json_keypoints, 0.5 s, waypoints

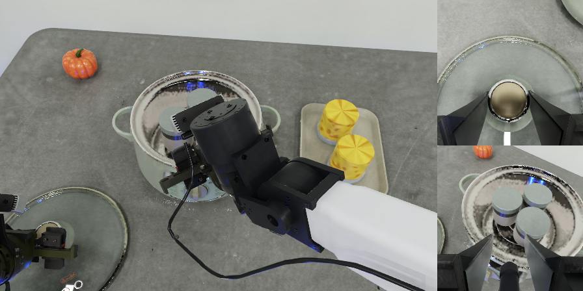R 389 62 175, 68 41 -60, 56 -83 7, 36. L 269 306 58, 62 1 -79, 2 -100 1, 45. Camera 73 6 605, 60 6 -80, 9 -100 0
{"right": {"points": [306.8, 12.5, 247.4, 373.0, 85.3, 173.3, 404.5, 38.7, 177.0]}, "left": {"points": [194.6, 305.1, 152.6, 269.4, 273.4, 58.5, 268.3, 338.1, 58.1]}}

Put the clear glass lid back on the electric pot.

{"right": {"points": [216.1, 32.3, 202.7, 313.8, 90.7, 155.7, 330.9, 38.2, 158.5]}, "left": {"points": [198.3, 311.0, 249.0, 273.3, 294.9, 156.2, 274.7, 314.9, 156.0]}}
